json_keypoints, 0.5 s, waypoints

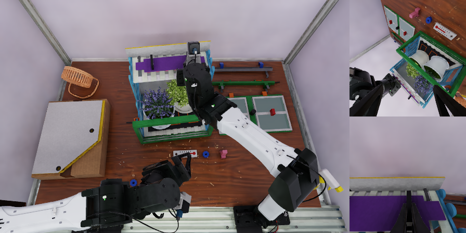R 479 -42 317, 97 9 -23, 9 -100 0, 8. L 149 7 282, 67 -49 -56, -6 72 -69, 83. Camera 9 11 875, 42 0 -91, -2 -100 -1
{"right": {"points": [363.0, -53.1, 344.1, 478.2, -28.4, 317.1, 480.7, -56.2, 317.0]}, "left": {"points": [68.8, 65.7, 349.7, 145.9, 44.4, 246.4, 152.2, -29.8, 318.1]}}

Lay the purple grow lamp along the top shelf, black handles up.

{"right": {"points": [363.4, -52.3, 332.0, 478.7, -31.7, 304.2, 480.6, -51.6, 304.3]}, "left": {"points": [69.0, 66.0, 349.4, 145.7, 44.4, 245.6, 152.0, -30.2, 318.2]}}
